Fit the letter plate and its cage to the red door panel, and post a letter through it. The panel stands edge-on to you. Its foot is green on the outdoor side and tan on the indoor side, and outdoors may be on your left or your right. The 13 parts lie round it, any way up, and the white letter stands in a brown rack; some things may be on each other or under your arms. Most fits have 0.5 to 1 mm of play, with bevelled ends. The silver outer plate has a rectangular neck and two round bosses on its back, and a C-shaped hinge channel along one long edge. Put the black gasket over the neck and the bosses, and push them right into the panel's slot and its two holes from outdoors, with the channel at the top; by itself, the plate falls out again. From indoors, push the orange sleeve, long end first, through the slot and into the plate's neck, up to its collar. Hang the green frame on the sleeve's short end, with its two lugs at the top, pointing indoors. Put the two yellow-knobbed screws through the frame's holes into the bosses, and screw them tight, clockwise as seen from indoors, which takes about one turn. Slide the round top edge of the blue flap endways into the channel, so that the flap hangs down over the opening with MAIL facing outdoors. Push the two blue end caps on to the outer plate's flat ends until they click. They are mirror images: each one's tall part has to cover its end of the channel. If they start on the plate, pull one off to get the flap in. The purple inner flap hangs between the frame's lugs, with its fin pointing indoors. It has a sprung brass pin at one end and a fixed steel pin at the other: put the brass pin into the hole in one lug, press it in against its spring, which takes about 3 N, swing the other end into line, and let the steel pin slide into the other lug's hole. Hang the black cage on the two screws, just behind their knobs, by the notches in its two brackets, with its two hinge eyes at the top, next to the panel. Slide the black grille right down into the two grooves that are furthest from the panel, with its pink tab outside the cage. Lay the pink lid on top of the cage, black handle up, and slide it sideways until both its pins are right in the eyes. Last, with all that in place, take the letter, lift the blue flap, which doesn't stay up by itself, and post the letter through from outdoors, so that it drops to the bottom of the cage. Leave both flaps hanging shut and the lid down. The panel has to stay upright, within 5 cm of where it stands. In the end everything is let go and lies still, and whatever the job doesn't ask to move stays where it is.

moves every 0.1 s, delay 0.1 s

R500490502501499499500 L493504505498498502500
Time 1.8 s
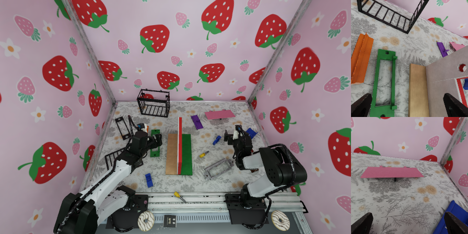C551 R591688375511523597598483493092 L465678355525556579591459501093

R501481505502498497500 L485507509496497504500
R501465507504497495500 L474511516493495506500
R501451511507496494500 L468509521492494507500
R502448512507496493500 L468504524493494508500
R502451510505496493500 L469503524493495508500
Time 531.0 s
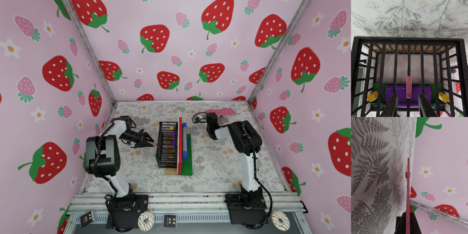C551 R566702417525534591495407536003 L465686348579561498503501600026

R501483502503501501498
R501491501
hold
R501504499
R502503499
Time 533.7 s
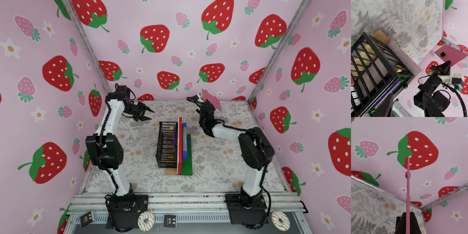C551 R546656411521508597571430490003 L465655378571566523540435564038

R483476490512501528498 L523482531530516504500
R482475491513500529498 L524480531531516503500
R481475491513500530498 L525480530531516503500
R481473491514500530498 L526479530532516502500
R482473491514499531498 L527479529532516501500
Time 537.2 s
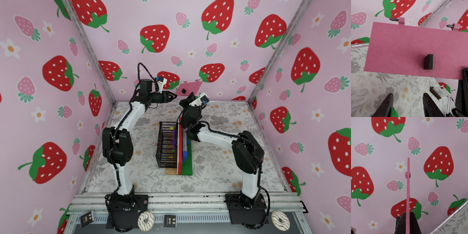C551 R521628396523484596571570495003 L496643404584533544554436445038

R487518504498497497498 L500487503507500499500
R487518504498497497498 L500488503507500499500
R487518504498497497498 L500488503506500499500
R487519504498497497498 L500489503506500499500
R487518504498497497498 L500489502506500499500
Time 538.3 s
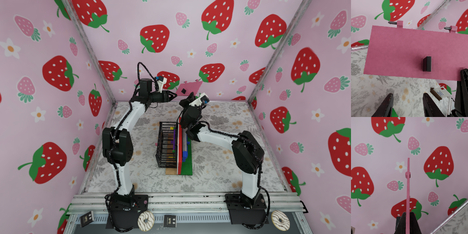C551 R521629396523484596571570495003 L496642404584531545554437444038

R488517503498497498498 L500491502505500499500
R490511502499498498498 L500491502505500499500
R494504501 L500492501504500500500
R497499501 L500494501503500500500
R498498501 L499495500
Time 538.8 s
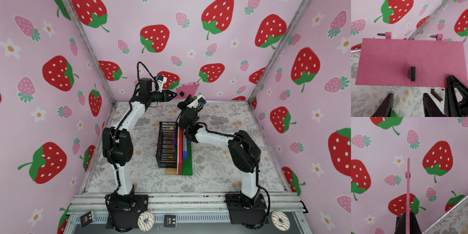C551 R518633397522486596573568494003 L496641405584530546553438442038

R498498501 L499495500
R498499501 L499496500
R498499501 L500496500
R498500501 L500495500
R498500501 L499496500
R498500501 L499496500
R498500501 L504495499501501500500
R498500501 L509495498501503500500
L512496500
L514501502
L514509505
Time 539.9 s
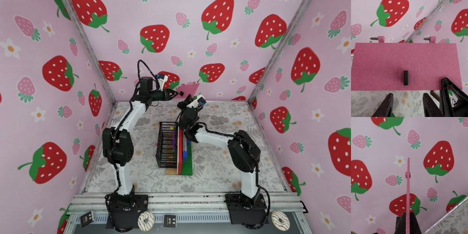C551 R518633397521485597572569495003 L498637404585528545552440439038

L513516508496500501500
L513518511496499501500
L512516511496499500500
L509512509497499500500
L508510509
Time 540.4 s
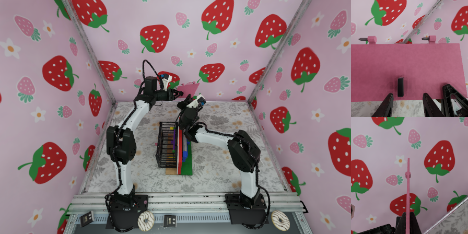C551 R518633397521485597572569495003 L504639406585529543551440438038

L507509509
L508509509
L509511509
L509511509
L509511509
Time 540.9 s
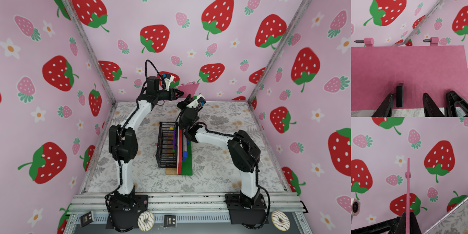C551 R518633397521485597573569495003 L506640407585528544551441438038

L506510508
L504509506
L502509506
L502508506
L502508505
L502508505
L502508505
L502509505
L502509505
L502509505
L501509505
L502509505
L502509505
L502509505
L502509505
L502509505
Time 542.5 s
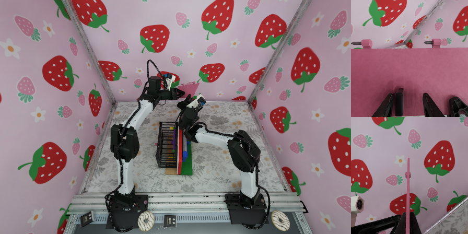C551 R518633397521485597573568495003 L507640408585528544552441438038

L501508504
L501505502
hold
hold
hold
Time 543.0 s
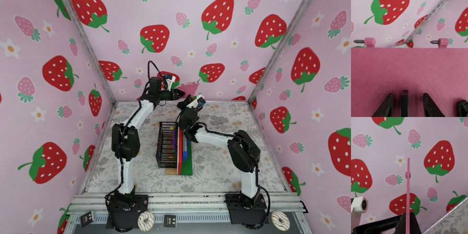C551 R518633397521485597573568495003 L508642409585529544552439440038

L499502500
L497502501500499499500
L497502501
L497503500
L497505499
L497507499
L497507499
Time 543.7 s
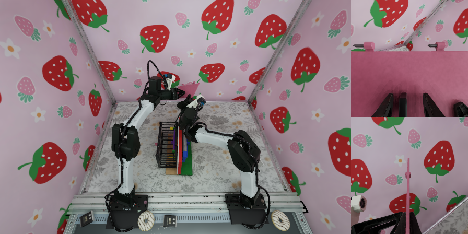C551 R518633397521485597573568495003 L508641410585527545551440439038

L497508499
L497508498
L497508498
L497508498
L497508498
L497508498
L497505498
L498502498
L498501497
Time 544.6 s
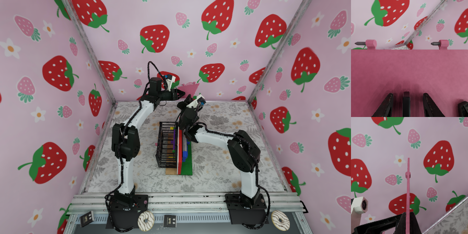C551 R518633397521485597573568494003 L508643410585528545552439439038

L499501497
L499501497
L499501497
L498501497
L498501497
L499501497
L499501497
L499501497
L499501497
L499501497
L499501497
L499501497498500501462
L500501497498500501462
L500500496498501500484
L499500497499500501493
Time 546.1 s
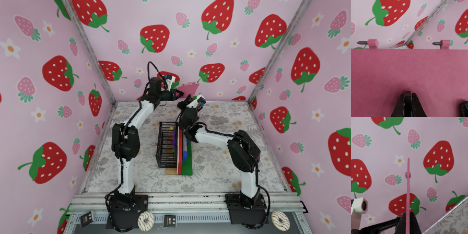C551 R518633397521485597573568494003 L508643410585528545552439440008

L499500497499500501493
L500500497499500501493
L499500497
L499500497
L499500497
L499500497
L498500497
L498500498
L499500497
L499501497
L499500497
L499501498
L500501497
L500501497
L500501497
L499501498
L499501498
L499501498
L500501497
L500501497
L500501497
L499501498
L499501498
L500501498
L500501498
L500501498
L500501498
R500500499500500500528 L500501498
R501500499500500500528 L501501498
